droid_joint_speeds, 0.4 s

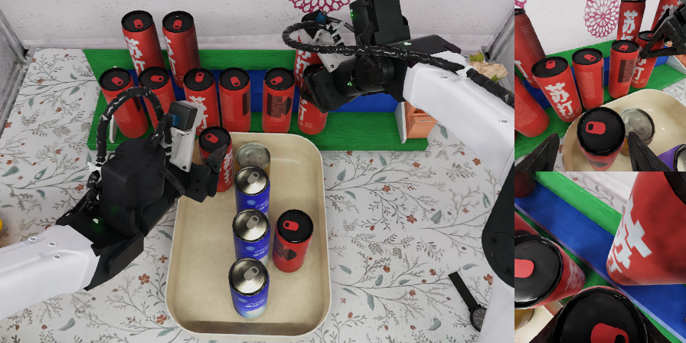R joints 17 117 99 -33 -14 -17, 503 -108 155, 52 40 -75, 62 -78 2, 55. L joints -33 84 37 28 -8 -2, 370 89 163, 86 -40 -33, -43 -90 -2, 66. Camera -5 8 700, 52 -1 -86, 0 -100 1

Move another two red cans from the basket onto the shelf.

[0.00, 0.00, 0.00, 0.00, 0.00, 0.00, 0.84, 0.00, 0.00, -0.01, 0.02, -0.01, -0.01, 0.26]
